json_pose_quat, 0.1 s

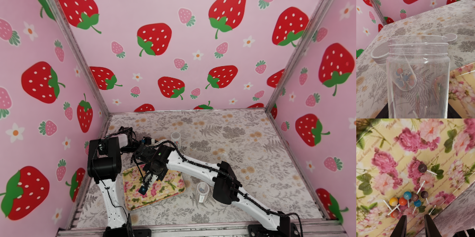R 252 206 76, 13 27 -95, 44 85 30, 24. L 397 186 91, 12 -95 -28, -96 -3 -29, 54. Camera -104 77 866, 68 0 -74, -3 -100 -2
{"right": {"position": [0.252, 0.206, 0.076], "rotation": [0.034, 0.232, 0.961, 0.148], "gripper": 0.024}, "left": {"position": [0.397, 0.186, 0.091], "rotation": [0.321, 0.511, -0.617, 0.505], "gripper": 0.054}}

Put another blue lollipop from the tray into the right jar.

{"right": {"position": [0.248, 0.202, 0.067], "rotation": [0.033, 0.231, 0.964, 0.130], "gripper": 0.023}, "left": {"rotation": [0.322, 0.511, -0.617, 0.504], "gripper": 0.014}}
